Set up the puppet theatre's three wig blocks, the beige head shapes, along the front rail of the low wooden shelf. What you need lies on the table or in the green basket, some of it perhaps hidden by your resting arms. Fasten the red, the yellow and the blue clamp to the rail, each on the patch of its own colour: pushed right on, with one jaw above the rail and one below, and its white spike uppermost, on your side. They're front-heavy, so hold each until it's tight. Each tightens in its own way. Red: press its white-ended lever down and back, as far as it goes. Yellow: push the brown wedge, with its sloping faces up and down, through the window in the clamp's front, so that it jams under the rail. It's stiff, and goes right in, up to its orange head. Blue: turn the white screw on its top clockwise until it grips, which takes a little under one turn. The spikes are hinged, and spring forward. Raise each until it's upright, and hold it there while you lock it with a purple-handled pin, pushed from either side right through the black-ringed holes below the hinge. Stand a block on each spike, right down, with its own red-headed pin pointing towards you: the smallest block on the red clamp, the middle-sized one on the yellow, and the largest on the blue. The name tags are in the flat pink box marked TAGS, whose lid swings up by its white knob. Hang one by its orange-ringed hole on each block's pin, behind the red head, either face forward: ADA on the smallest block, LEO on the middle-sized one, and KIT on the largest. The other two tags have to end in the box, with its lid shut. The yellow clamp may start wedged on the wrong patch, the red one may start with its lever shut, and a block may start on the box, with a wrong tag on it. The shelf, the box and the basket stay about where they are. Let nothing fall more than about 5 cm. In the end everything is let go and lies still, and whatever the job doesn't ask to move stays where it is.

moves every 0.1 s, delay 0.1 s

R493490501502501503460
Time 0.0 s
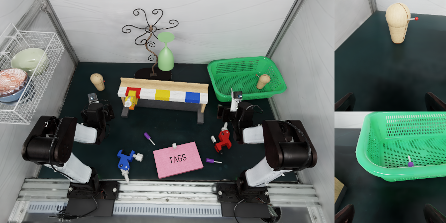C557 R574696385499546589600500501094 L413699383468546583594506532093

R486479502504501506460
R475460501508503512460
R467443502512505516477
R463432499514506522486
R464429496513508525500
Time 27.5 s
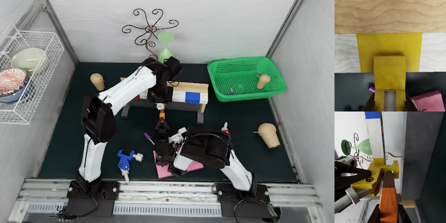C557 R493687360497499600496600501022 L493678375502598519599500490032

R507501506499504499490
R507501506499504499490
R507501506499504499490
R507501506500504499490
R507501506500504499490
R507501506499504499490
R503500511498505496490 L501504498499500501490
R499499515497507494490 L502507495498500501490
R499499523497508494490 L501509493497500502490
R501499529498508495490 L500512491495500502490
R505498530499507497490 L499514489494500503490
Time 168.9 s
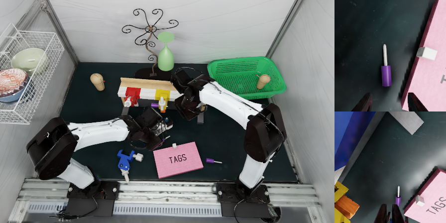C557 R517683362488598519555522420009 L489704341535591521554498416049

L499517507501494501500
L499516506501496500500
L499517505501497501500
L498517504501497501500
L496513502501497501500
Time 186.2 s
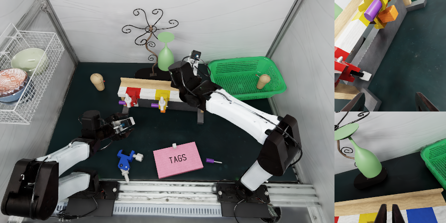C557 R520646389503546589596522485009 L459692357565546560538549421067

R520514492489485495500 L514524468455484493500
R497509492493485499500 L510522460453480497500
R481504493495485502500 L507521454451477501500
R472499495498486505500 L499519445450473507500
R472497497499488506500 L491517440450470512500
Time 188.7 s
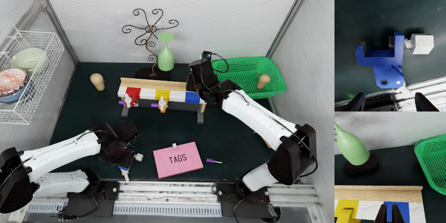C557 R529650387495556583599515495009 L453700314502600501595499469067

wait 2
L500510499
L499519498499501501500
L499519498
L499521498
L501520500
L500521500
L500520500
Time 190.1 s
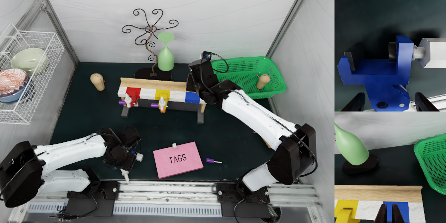C557 R529650387496557582599514495009 L453710314500600500595500469067

L499513499
L499510499
L499507499
L499506498
L498506497
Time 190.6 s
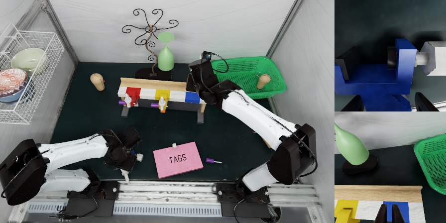C557 R529650387496557582599514495009 L453713314501600500595499468067

L497505497500500501460
L499503499500500500460
L500501500500500500460
L499501500500500500460
L499501499500500501460
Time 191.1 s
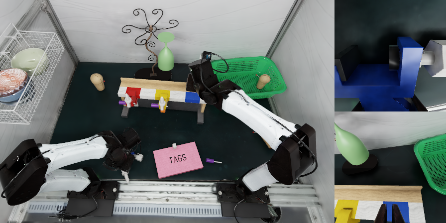C557 R529650387496557582599514495009 L452714314501600500595499468048

L499501499500500501460
L498501499
L498501499
L499501499
L499501499
L498501499
L498501499
L498501499
L499501499
L499496499
L499491499
L499476500
L499462500
L506458516500484499490
L511461531501469499490
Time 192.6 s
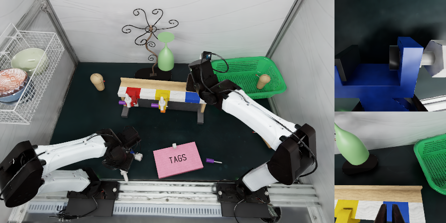C557 R529650387496557582599514495009 L452709314500600500595500469048

L511476543499455500490
L510486548499448500490
L508495552500446499490
L508498556502445498490
L507506559503447498490
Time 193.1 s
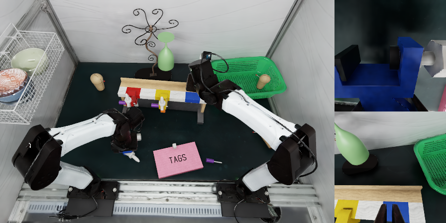C557 R529650387496557582599514495009 L456703330498600498598503520048

L505513558504449497490
L504518541504464498490
L504520525504477498490
L506515514504488497490
L504513509504493498490
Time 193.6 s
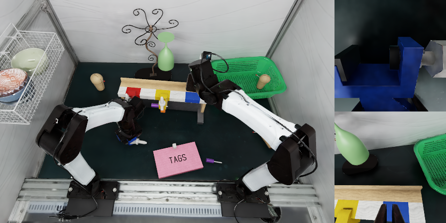C557 R529650387496557582599514495009 L457711345499600498579502562048

L502508505502495498490
L502503504502496499490
L501502502501497499490
L501502502
L501502502
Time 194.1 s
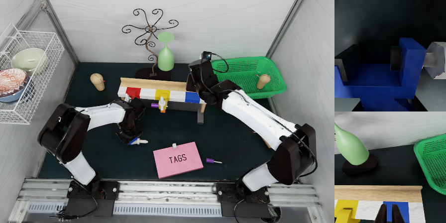C557 R529650387496557582599514495009 L458713346499600500577501564047

L501502502
L501503502
L501503502
L501502501
L501502501
L501502502500498499521
L501502501500498499521
L501502501500498499519
L500502499
L500502498
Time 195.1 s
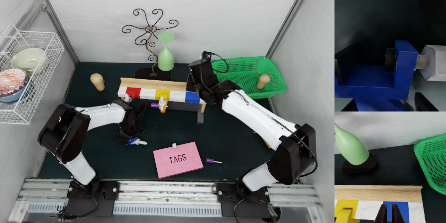C557 R529650387496557582599514495009 L458714347500600502577499564066

L500501498
L500501499
hold
L500486499
L500472499
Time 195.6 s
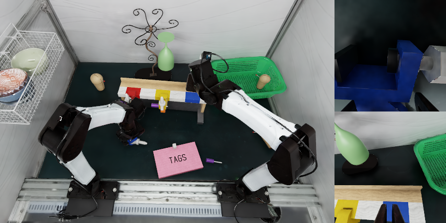C557 R529650387496557582599514495009 L458714346500600501576500565066

L497449488501500499500
L496429479503500498500
R485498498500495500540 L489416490513501494500
R470496495499491500540 L484413505520502491500
R445492488498484501540 L478415519526503491489
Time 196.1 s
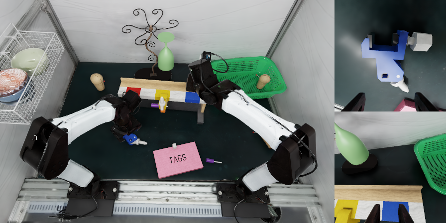C557 R528651387495557582599514496037 L457694345505599509574490566066

R425485483498478502531 L473417527530505493489
R415480475499474503523 L472416526534506496493
R414481470498473503508 L470415524536507499500
R417486463497473502500 L468411517538506503500
R419489458496473501500 L466408513539505506500
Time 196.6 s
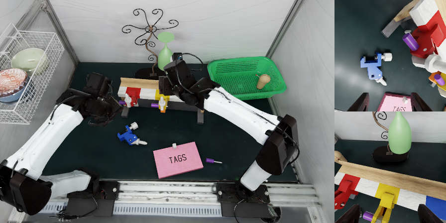C557 R498648380472559575596516523078 L446664354515588544571459557056

R422494452495473499500 L466406505540504509500
R424497448495474499500 L464404499541502512500
R429507445494475496500 L464404490541500514500
R433517443493475494500 L464404483541499517500
R444536449491478489500 L470415480536498517500
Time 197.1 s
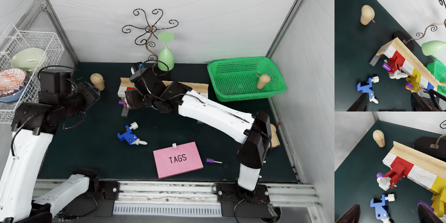C557 R466649362450564558584518552078 L432634353510563577574443536056

R453552455490481485500 L477426480531498516500
R472570470489488480500 L487448488522499512500
R486580481488492477500 L492464496515499508500
R500584490489496476500 L495475500511499506500
R507582494489497476500 L496476500510499505500
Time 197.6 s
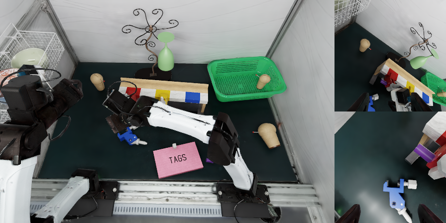C557 R451675350458582539576509564078 L426618347503543590580444524056

R506567497492498482500 L497476500510500504500
R502552500494498488500 L497476500510500503500
R500526500497498494500 L498478500509500503500
R497506500 L499483500507500502500
R496494500 L499490499505500501500
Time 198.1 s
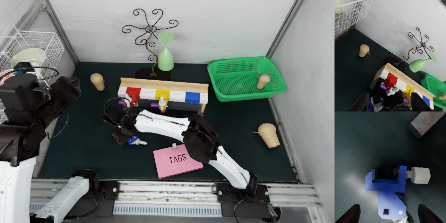C557 R453701348477593530577499564078 L425613347501538592581446521056

R495491500 L500496499
R497493500
R498495499 L501503500
L500504501
L500504501
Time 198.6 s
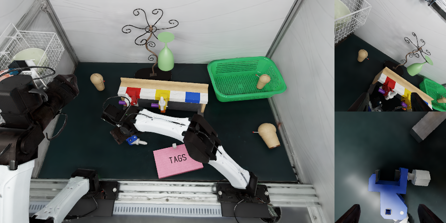C557 R452699349475592530576500565078 L424610347501534594582445519056

L501504501
L502504501
L502504501
L501504501
L500504501
L500504501
L500503500
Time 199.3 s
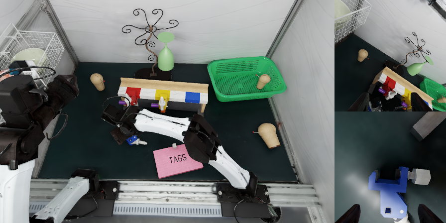C557 R452699348475592529575499566078 L424611347501534594582445519056

L501502500
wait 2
R498504499500505500500
R496509497499511500500
R495517501499510500500
R498526505499508498500
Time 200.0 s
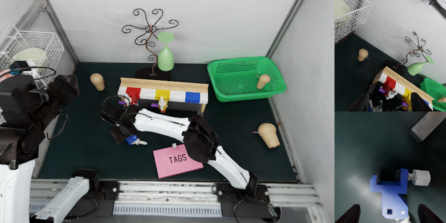C557 R451699349475592530578501562078 L424611347501534594582446519056

R501524503500505497500
R498521505501503499500
R496515507502503500500
R495514508502502501500
R497516507
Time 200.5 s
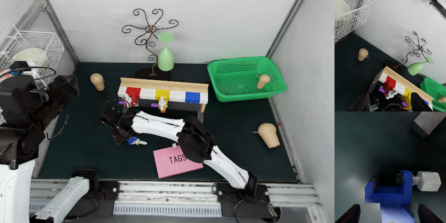C557 R450706350477593529580501560078 L424611347501535594581445520056

R498514506
R498512505
R498513505
R498515506
R498515506
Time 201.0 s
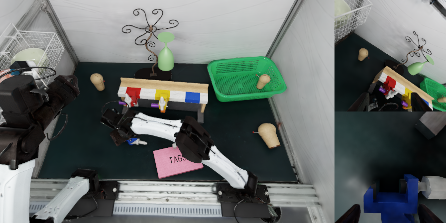C557 R449709350477593529580501560078 L424612347501535594581445520056

R499511506
R500507505
R500504505
R500504505
R501504505501502500460
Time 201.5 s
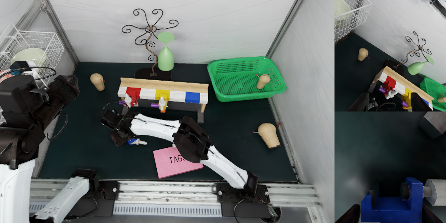C557 R448712350477593529580501559078 L424612347501535594581445520056

R501504504501502499460
R501504503501501499460
R501504503501501499460
R501504503501501500460
R501504503
